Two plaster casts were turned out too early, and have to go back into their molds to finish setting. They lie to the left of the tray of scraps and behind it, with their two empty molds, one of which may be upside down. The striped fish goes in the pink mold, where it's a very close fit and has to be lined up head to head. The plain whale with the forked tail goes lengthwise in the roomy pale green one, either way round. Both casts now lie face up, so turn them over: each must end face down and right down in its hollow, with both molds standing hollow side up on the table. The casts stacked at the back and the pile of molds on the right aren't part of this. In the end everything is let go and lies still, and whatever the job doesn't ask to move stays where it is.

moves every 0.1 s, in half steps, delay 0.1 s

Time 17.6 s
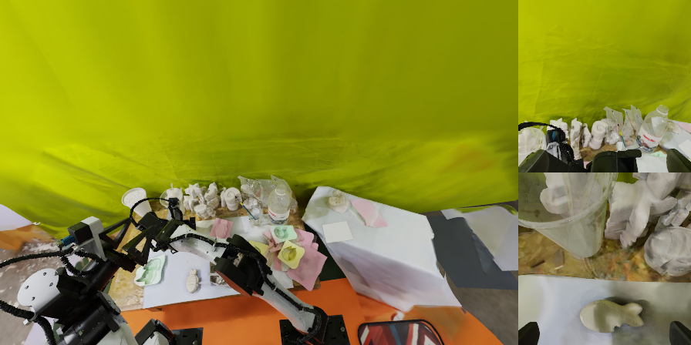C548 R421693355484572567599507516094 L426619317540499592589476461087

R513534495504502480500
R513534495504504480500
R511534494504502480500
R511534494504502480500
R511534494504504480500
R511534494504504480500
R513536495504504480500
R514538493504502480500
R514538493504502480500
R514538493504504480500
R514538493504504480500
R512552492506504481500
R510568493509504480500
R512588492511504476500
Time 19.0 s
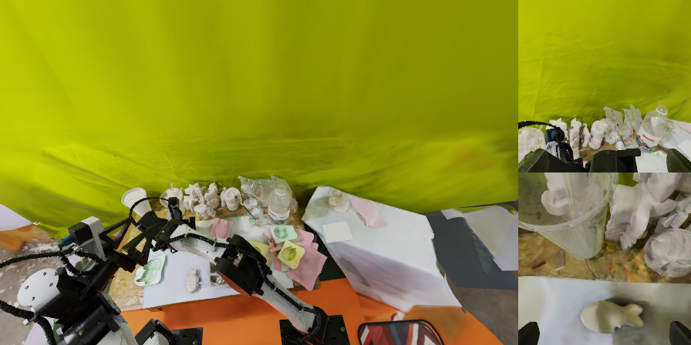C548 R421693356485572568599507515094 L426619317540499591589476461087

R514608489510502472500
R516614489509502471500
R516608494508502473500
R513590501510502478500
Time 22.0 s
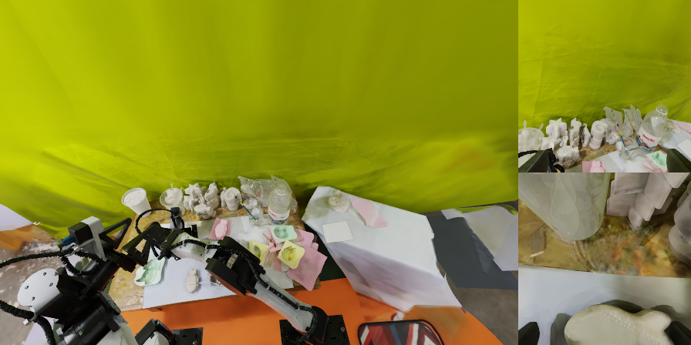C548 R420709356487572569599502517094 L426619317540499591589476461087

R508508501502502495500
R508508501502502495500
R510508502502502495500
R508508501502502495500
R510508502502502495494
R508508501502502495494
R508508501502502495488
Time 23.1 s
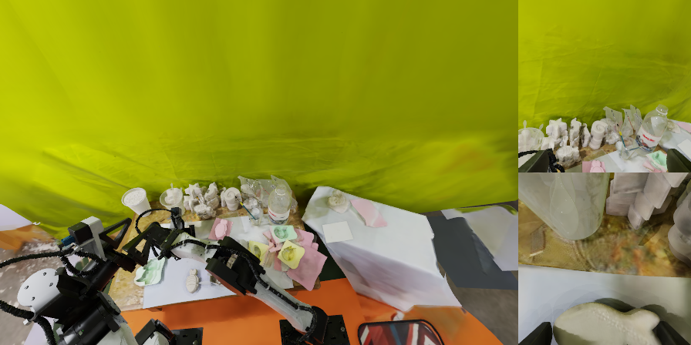C548 R420709356487572569599502517074 L426619317540499591589476461087

R508508501502502495488
R508508501502502495494
R510508502502502495494
R508488501502502495494
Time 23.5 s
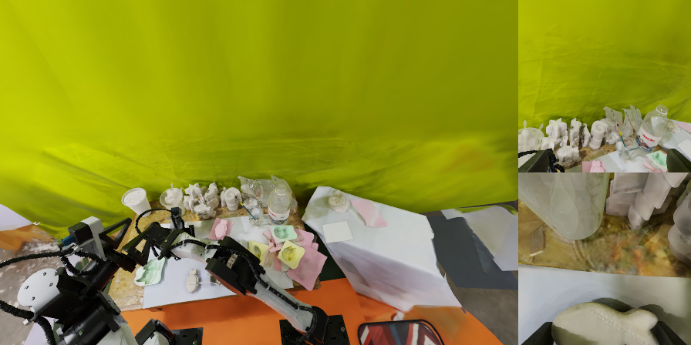C548 R420709356487572569599502517072 L426619317540499591589476461087

R508468501502502495504
R508434501
R505402502
R516378494495500511500 L502482501
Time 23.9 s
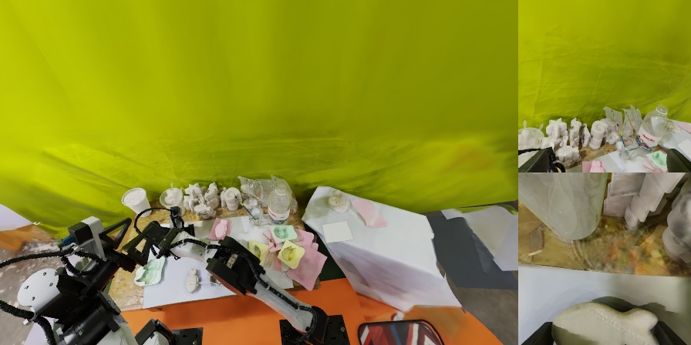C548 R420707356489573568599500517072 L426619317540499591589476461087

R532366482488496523500 L503464499
R551370464476492540500 L509438500500504500500
R558378454469490556500 L514426498499506497500
R549396449463490569500 L533490495496516494500
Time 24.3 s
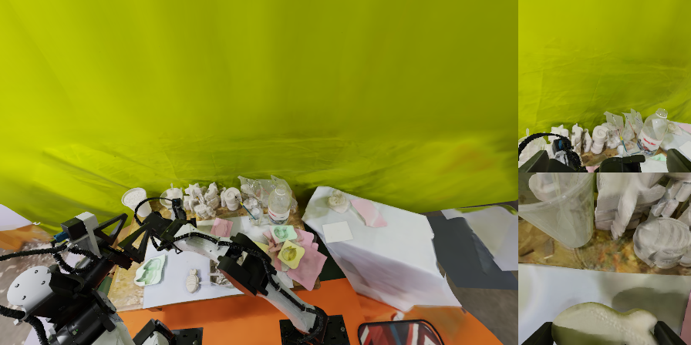C548 R427692353483576562598507518072 L426612317540498591589480460087

R532408447459488578500 L549558493492524492500
R522414442457486582500 L559606491491530490500
R519412438456484583500 L558612488495530496500
R518402436458482584500 L553594489502526501500
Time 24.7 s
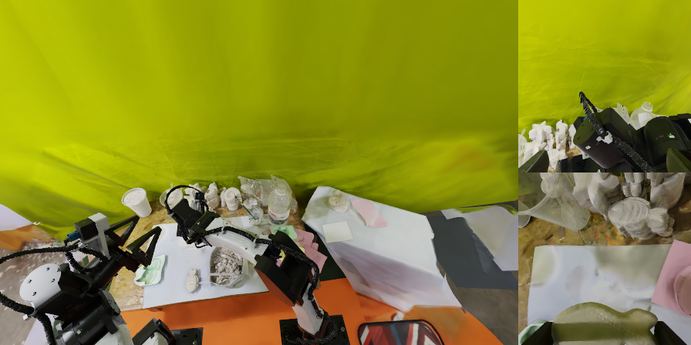C548 R440681346460579546591538515072 L432620316550499586584475451087

R518394436459482587500 L551582488503526503500
R519390432459480587500 L547570488505522504500
R520390430459480587500 L540564489505520504500
R518390429460478585500 L535556491506516505500
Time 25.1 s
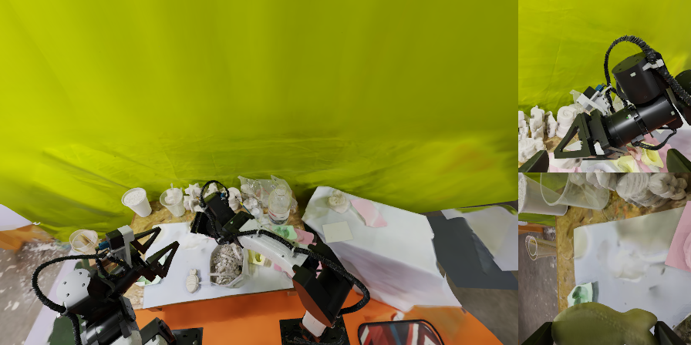C548 R450671339434569530573568505072 L440634315561500579576473441087

R519390428461476583500 L529550493506514505500
R504398432463476578500 L524538495506512505500
R492404435467476575500 L519532496505508502500
R481414439471476570500 L512518497505504502500
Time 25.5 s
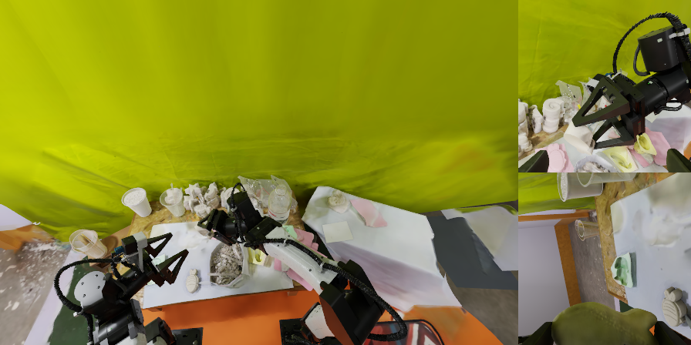C548 R456662332414548517547588490072 L444642314568499574571474434087

R481422444475476566500 L508510497
R485422454480480559500 L504502500
R487418459487482553500 L504504500
R492420464492484547500 L503506499
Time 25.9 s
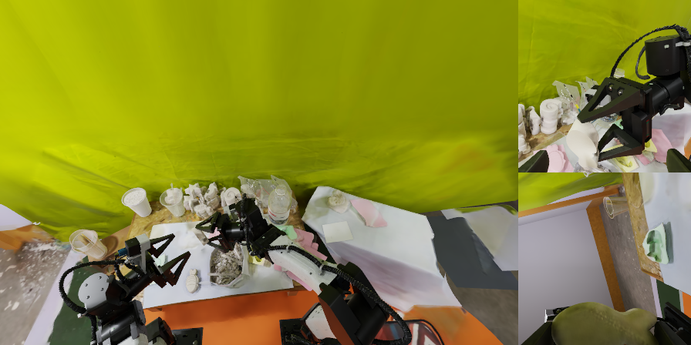C548 R454659327404528507526594476072 L445643314569499572570477433087

R496428465495484541500 L502506501
R498438466497484536500 L502506501
R499446469500486530500 L502506501
R500454471503486523500 L502506501
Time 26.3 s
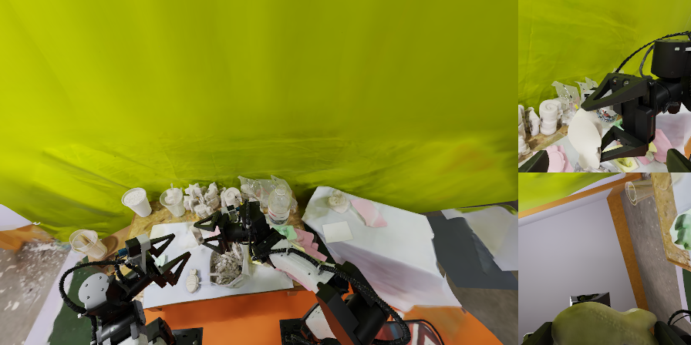C548 R453654325401515505513595471072 L445643314569499572570477432087

R501464474503488517500 L502506501
R502472475505488513500 L502506501
R502476477504488511500 L502506501
R502478475504488511500 L500506500
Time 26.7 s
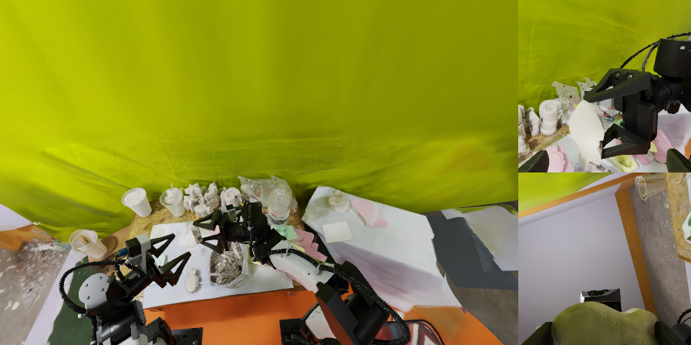C548 R452651325401510504509595470072 L445643314569499572570477432087

R502480477504490511500 L499506502
R502480477504490511500
R502480477505490509500
R502482477505490509500
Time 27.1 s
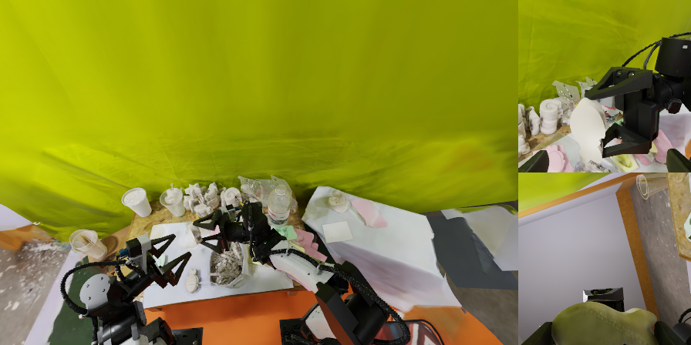C548 R452651325401510504508595470072 L445644314569498573570477433087

R502482477505490509500
R502482477505490509500
R502482477505490509500
R502482477505490509500
R503482479505490509500
R503480484506492507500
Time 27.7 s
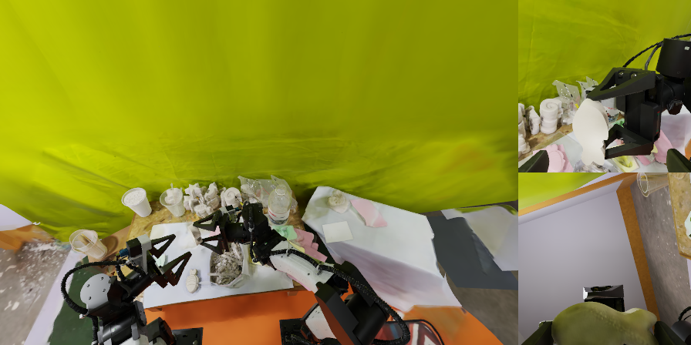C548 R453651324400509502508595470072 L445644314569499573570476433087

R502482490506496507500
R501486492505496504500
R501488494
R501490494
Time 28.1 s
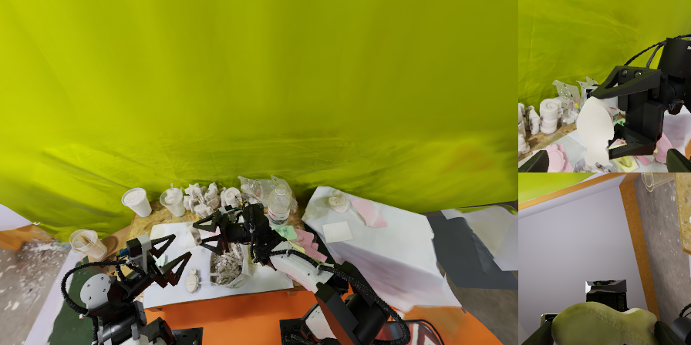C548 R453650323400507500506596471072 L445644314569499573570476433087

R501490494
R502490496
R502490496
R500490496
R500490496
R502490496
R501494498 L503504508499502497500
R498498499500500500500 L507508518496502494500
L509510528495500491500
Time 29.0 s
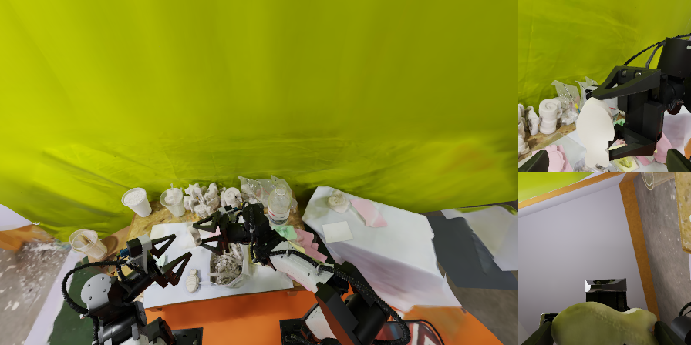C548 R453650323400507500506596471072 L446644314570498572570476432087

L506508536493498490500
L501506538495494491500
L499502532498494495500
L499500526501494498500
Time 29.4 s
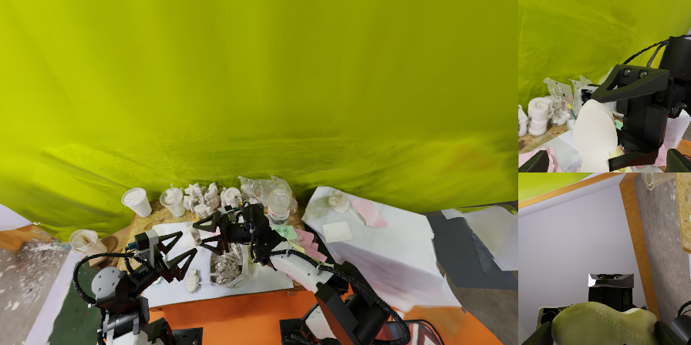C548 R453650323400507500506596471072 L449646318571498570567471431087

L503498523500494500500
L501498518
L503498519
L502498521
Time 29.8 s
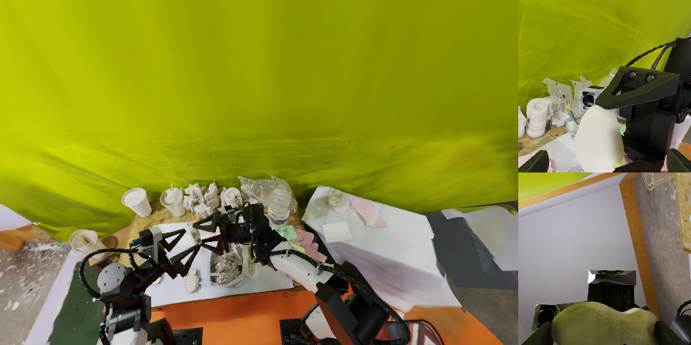C548 R453650323400507500506596471072 L450647320571498571567469432087

L502496516
L496494514504496502500
L493490510505496502500
L497490507505498502500
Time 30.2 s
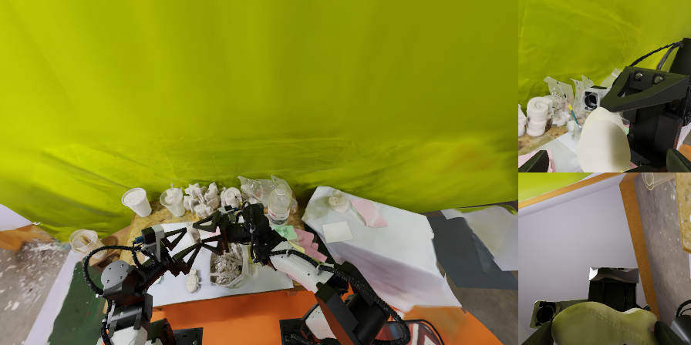C548 R453650323400507500506596471072 L451647321570498571567468433087

L497494507
L498494505
L498494505
L498496505
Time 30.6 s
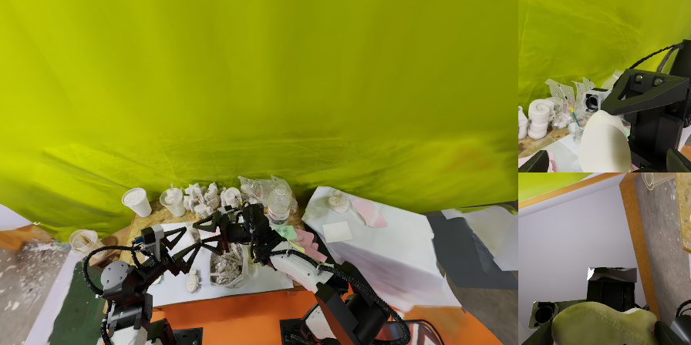C548 R453650323400507500506596471072 L451647322570497572568469433087

L498496505
L498496505
L498496505
L498496505
L498496504
L499494502
L499494502
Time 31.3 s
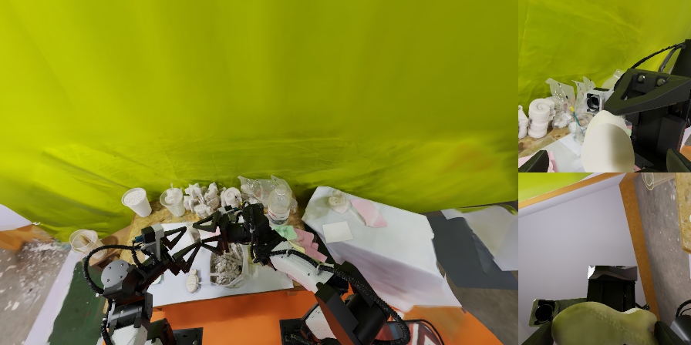C548 R453650323400507500506596471072 L450647322570498572568468433087

L499494502
L499494502
L499494502
L499494502
L500494500
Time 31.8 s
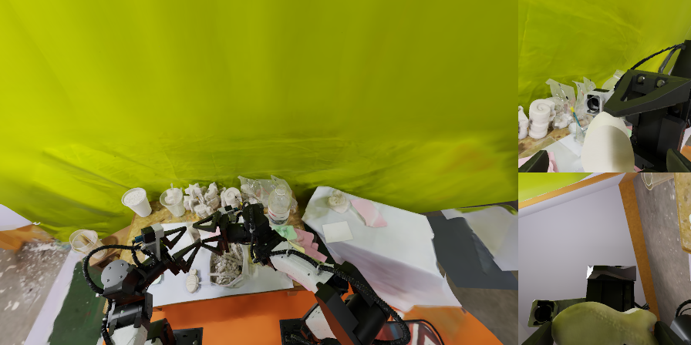C548 R453650323400507500507596471072 L450647322570498572568469433087

L500494500
L500494500
L500494500
L500494500
L500494500
L500494500
L500494500504500502494
L500494500504500502494
L500494500504500502488
L500496500502500501488
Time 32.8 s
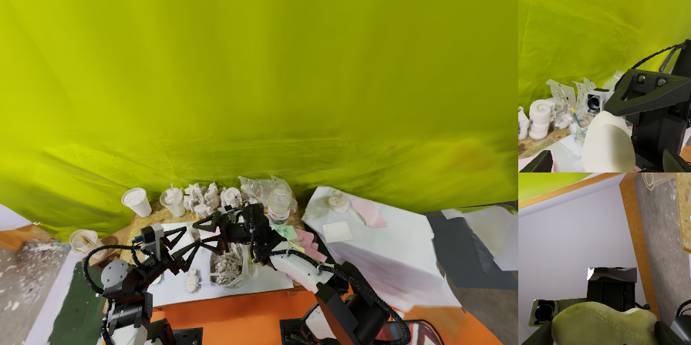C548 R453650323400507500506596471072 L450647322569497572568469433080

L500496500502500501488
L500496500502500501488
L500496500502500501488
L500496500502500501488
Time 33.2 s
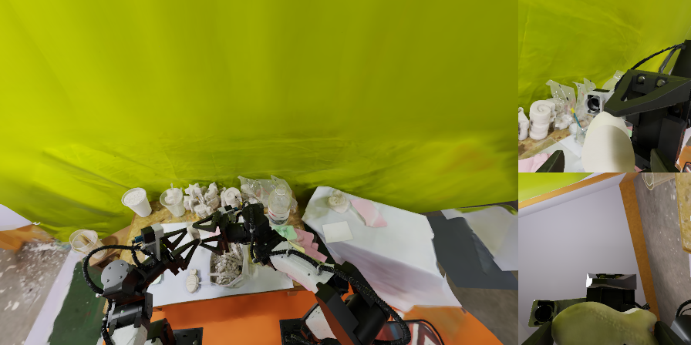C548 R453650323400507500506596471072 L450647322569497572568469433061

L500496500502500501488
L500496500502500501488
L500498500502500501488
L500498500500500500488
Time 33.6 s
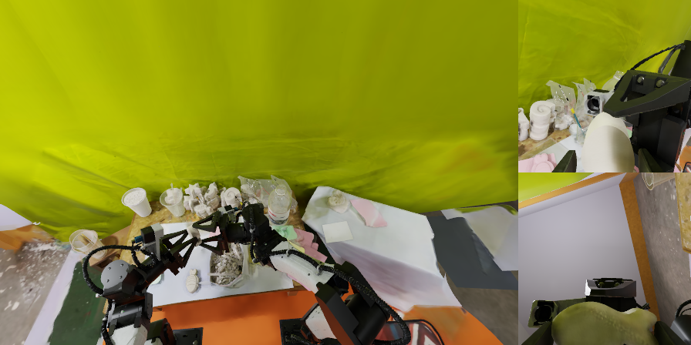C548 R453650323400507500506596471072 L450647322569497572568470433044

L500498500499500502488
L500498500499500502488
L500498500500500500488
L500498500500500500494
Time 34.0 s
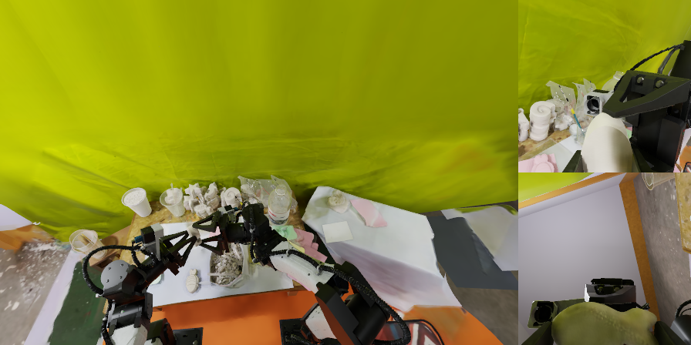C548 R453650323400507500506596471072 L450647322570497572568470433034

L500500500499500502494
R500500500500500500523 L500500500499500502494
R500500500500500500523 L500498500499500502504
R500502500500500500515
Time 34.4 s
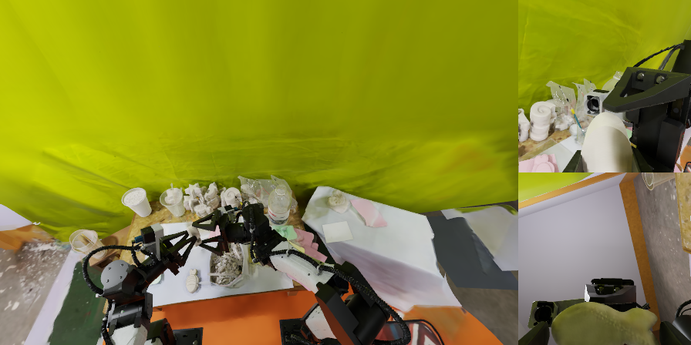C548 R453650323400506500506596471086 L450647322570497572568470433034

hold
hold
hold
R514506513 L489498491
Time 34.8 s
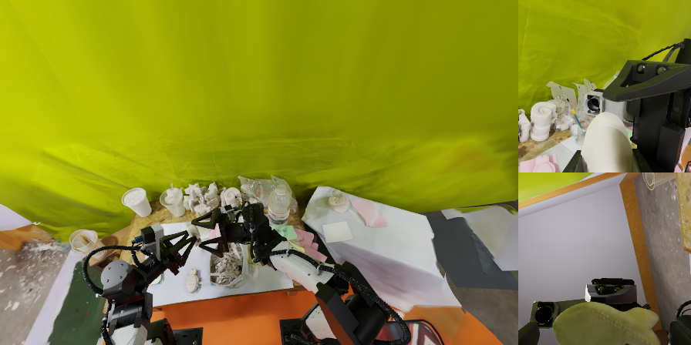C548 R453649323400506500506596472094 L450646322570497572568471433034

R526508525 L479498482
R532512532503498493500 L468502473495500502500
R531518534504496486500 L468504464494504504500
R517522521509492475500 L478510466490508507500
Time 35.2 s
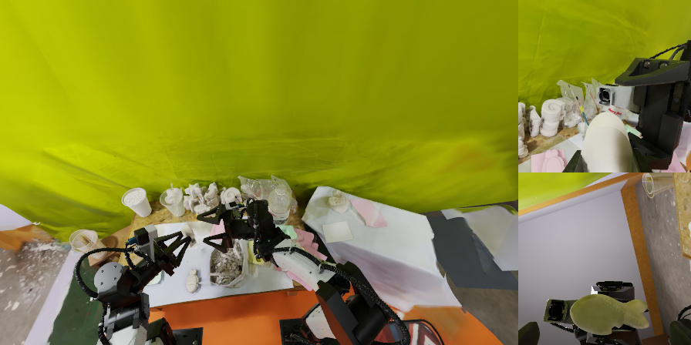C548 R456649328400507503506596472094 L445646321566498575572471437034

R510532513509492469500 L487522470485510509500
R504546511510492458500 L495530476483512510500
R505558513509492451500 L493538482479510508500
R506568520510496443500 L491550485475508506500
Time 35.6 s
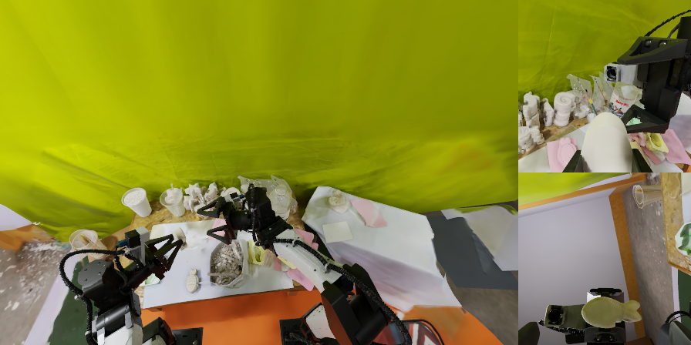C548 R457646331402518502517597480094 L440646319565506576575474439034

R508584527510498434500 L489552484475506506500
R509600530509500425500 L488554482474506508500
R511604529510500419500 L485554480475504511500
R512608523511498415500 L471568481465502519500
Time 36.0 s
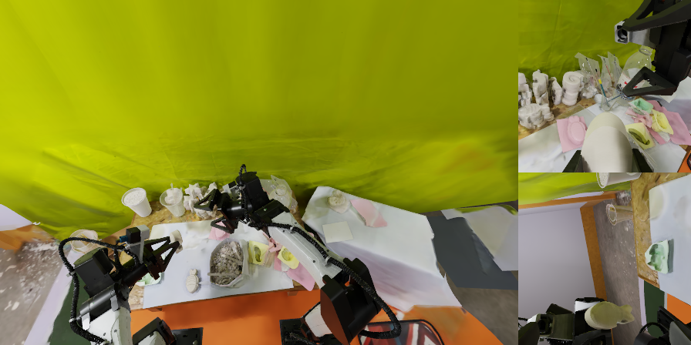C548 R456647338409540507540591490094 L436652320563520575577472442034

R515610520512498413500 L461582478457500527500
R519632522513498412500 L451590478450498533500
R524652524513500412500 L448596475447496536500
R526664525512500413500 L444596473445494539500
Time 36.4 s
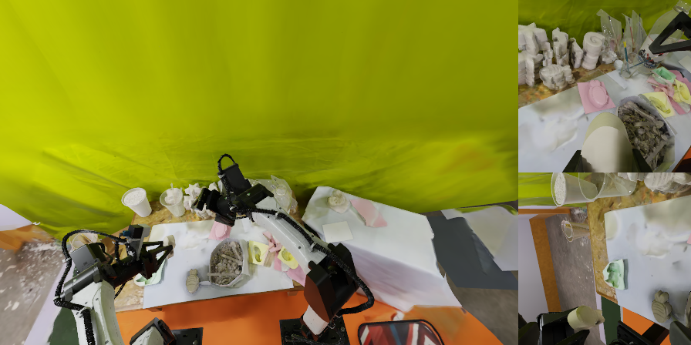C548 R455655343428567514568573498094 L427664321556545569583473450034

R527662527513500416500 L438594477444494538500
R526646529514498423500 L435592480444492537500
R525632528516498429500 L436590482444490537500
R526620525514498434500 L439582484450490535500
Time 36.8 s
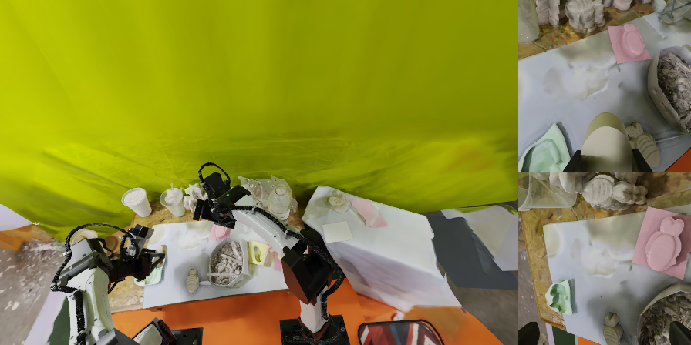C548 R455673348454586521589546502094 L416678319541573554589479460034

R525614522512498438500 L439574490454490534500
R527604518511498441500 L437566494459488532500
R526600516509498445500 L443560496463486529500
R528590510507498450500 L449552497468486527500
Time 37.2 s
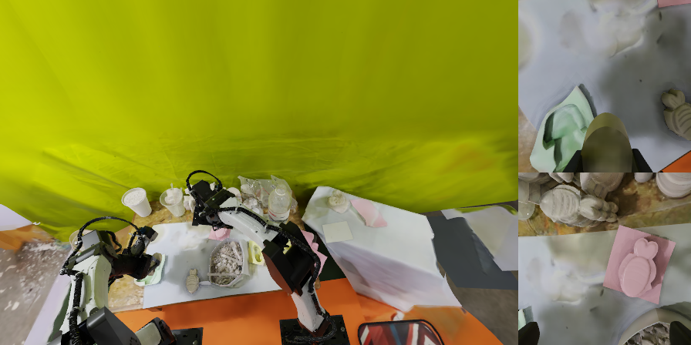C548 R455685352475592529597525505094 L408690317525590535593487465034

R527584508505498454500 L453548497470486524500
R527574503502498457500 L460540497476488520500
R524568500500496461500 L464536497477488516500
R525560494497496468500 L471528496483490514500
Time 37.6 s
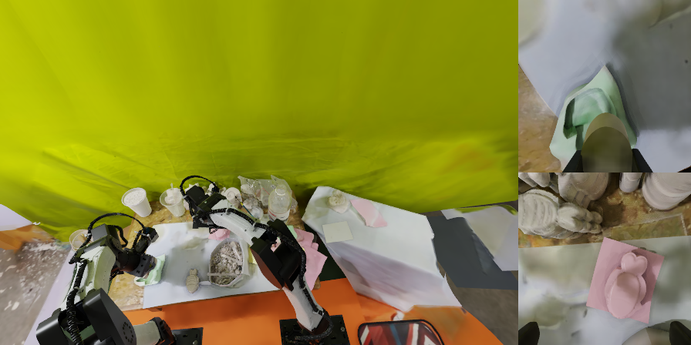C548 R456691355487593534599512505094 L401697317512597521595495469034

R527554488495496472500 L477524497484490511500
R526548485494496475500 L488516497490492507500
R524548485493496477500 L497510497495492502500
R524548485493496477500 L502506496496494498500
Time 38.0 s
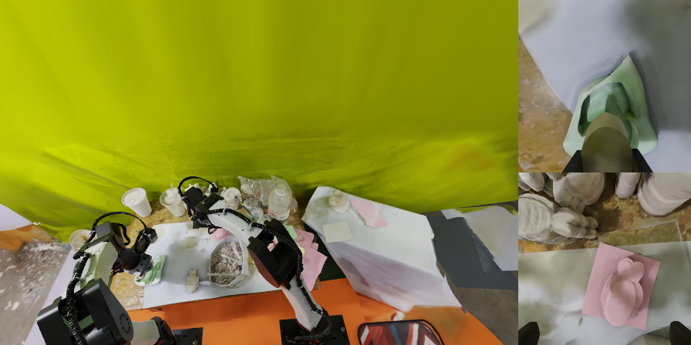C548 R456692356490593536600508505094 L397700317505599515596500471034

R523548484490496478500 L504506495497494497500
R523548484490496478500 L506506496497494497500
R523548484490496478500 L506506496498494495500
R521550483490496478500 L506506496498494495500
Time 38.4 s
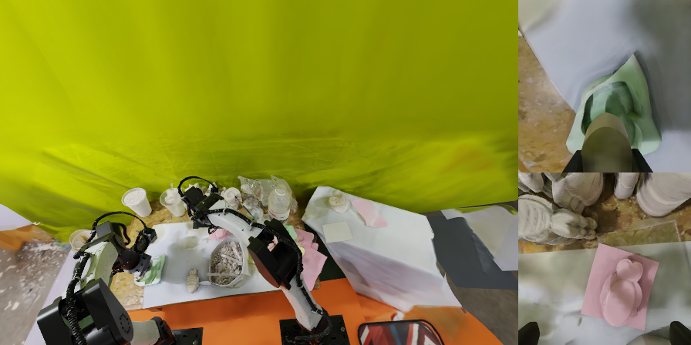C548 R456692356491593537600508505094 L397700317504599514596501471034

R521550483490496478500 L508506497498494495500
R521550483490496478500 L508506497498494495500
R521550483490496478500 L508506497498496495500
R523550484490496478500 L508506497498496495500
R523550484492496479500 L508506497498496495500
R523550482492496479500 L508506497498496495500
R522552481490496478500 L508506497498496495500
R523552482490496478500 L508506497498496495500
R521550483490496478500 L508504497498496495500
R522552481490496478500 L508504497498496495500
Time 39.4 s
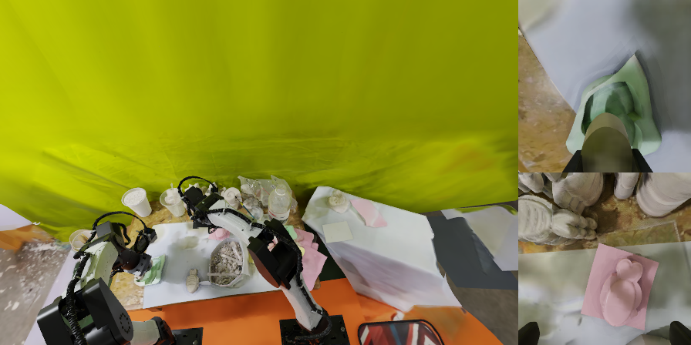C548 R456692356491593537600508505094 L397700317504599514596500472034

R521550483492496479500 L506502496
R521550483492496479500 L505502498
R523550484492496479500 L505502498
R521550483490496478500 L505502498
R522552481490496478500 L505500498
R521552483490494478500 L505500498
R521550483492496479500 L505500498
R521550483492496479500 L505502498
R522550481492496479500 L515512505
R522552481490496478500 L522520510502498495500
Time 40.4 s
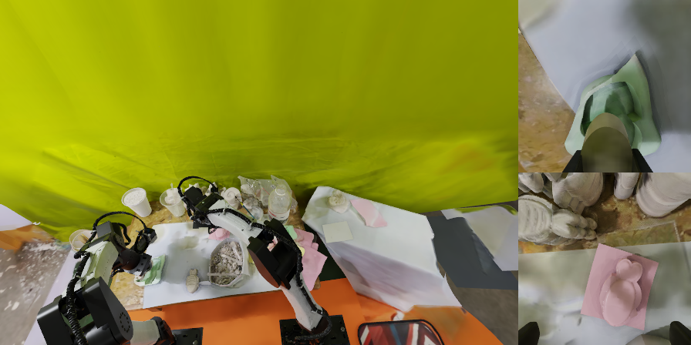C548 R456692356491593537600508505094 L397700317504599514596500473034

R523552484490496478500 L523522508501498494500
R523550484490496478500 L520530500501498494500
R523550484492496479500 L518534495499498493500
R521552483490496478500 L518536493499498493500
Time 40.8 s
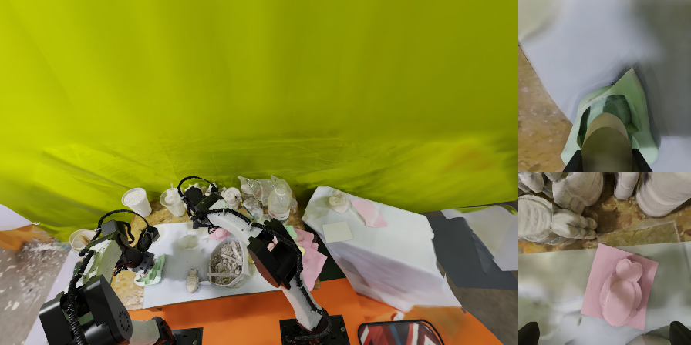C548 R456692356491593537600508505094 L398702319504599515596500474034

R523552484490496478500 L518534495499500493500
R523550484492496479500 L515526496501500494500
R521550483492496479500 L513526495501500494500
R521550483489496480500 L514526493501500494500
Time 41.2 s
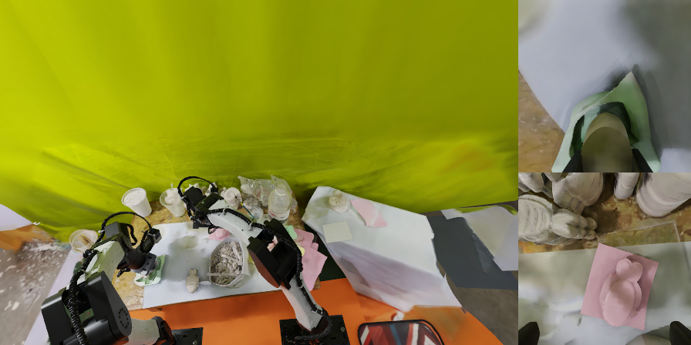C548 R456692356491593537600507505094 L399705319504599515597500474034

R521550483489496480500 L515530491499500493500
R521550483491496481500 L515526491499500493500
R521550483489496480500 L512520492499500493500
R521550483489496480500 L512514492
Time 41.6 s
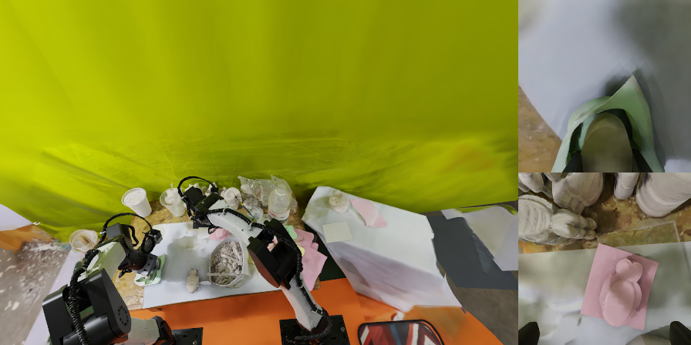C548 R456692356491593537600507505094 L399707319505599515597500474034

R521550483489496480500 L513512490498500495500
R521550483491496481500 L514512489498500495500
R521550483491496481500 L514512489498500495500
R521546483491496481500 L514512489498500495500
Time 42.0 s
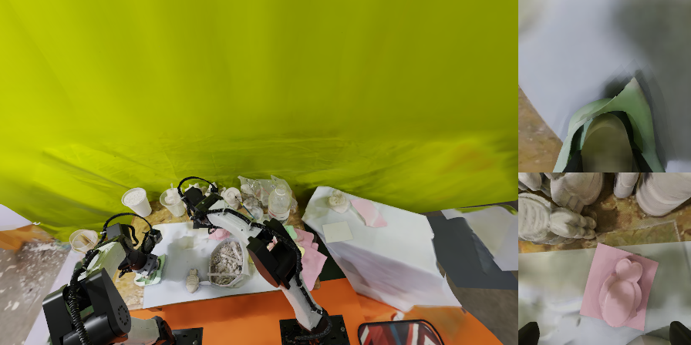C548 R456693356492593536600507505094 L399707319505599515597500474034

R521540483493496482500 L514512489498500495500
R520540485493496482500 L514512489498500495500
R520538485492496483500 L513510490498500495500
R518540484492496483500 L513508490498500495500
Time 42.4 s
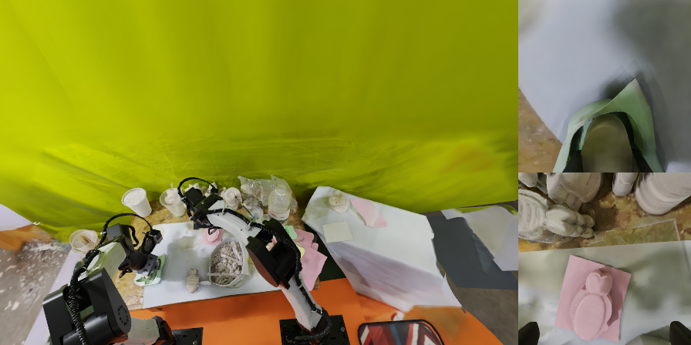C548 R456693356493593536600506505094 L399708319504599516597500474034

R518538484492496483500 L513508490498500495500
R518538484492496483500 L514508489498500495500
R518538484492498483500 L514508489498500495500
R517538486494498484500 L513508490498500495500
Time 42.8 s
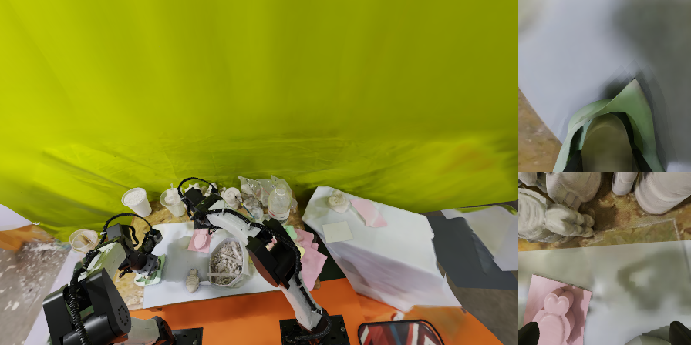C548 R457694356493593536600506506094 L399708319504599516597500474034

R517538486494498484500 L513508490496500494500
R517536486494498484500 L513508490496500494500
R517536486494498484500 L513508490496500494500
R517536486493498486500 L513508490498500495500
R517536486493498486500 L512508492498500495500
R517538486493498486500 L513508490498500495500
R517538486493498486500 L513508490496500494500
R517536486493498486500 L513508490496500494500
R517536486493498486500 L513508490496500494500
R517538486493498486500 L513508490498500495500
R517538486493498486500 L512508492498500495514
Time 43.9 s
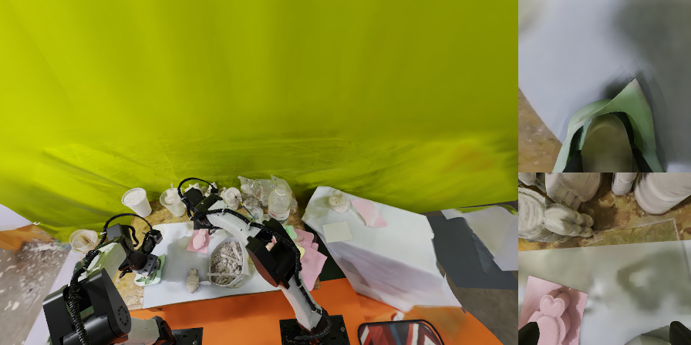C548 R457694356493593536600505506094 L399708319504599516597500474034

R517538486493498486500 L511508490498500495514
R517538486493498486500 L510506491498500495510
R517536486493498486500 L505502498
R517536486493498486500 L503502497
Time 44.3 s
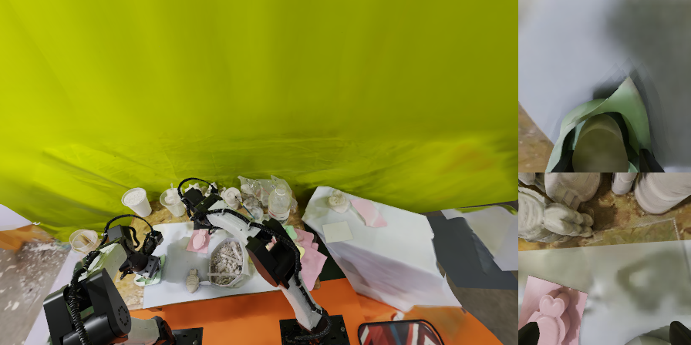C548 R457694356494593536600505506094 L400709319506599515597499474047

R515530487493498486500 L503500497
R504514482499502488500 L503482497
R491502476502506490500 L503462497
R470486469510512493500 L502436486499496497500
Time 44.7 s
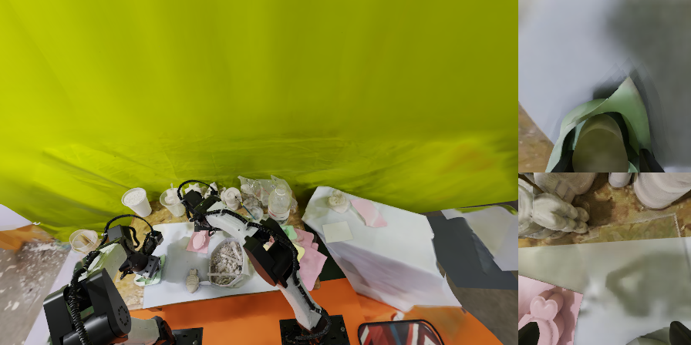C548 R457696355497594535600501506094 L400709318506599515597498474047

R456472467513518495500 L498410475499490497500
R469474477512518497500 L498420475501490498500
R474484480513522495500 L493446447499482497500
R479494478514526493500 L490472419495472496500
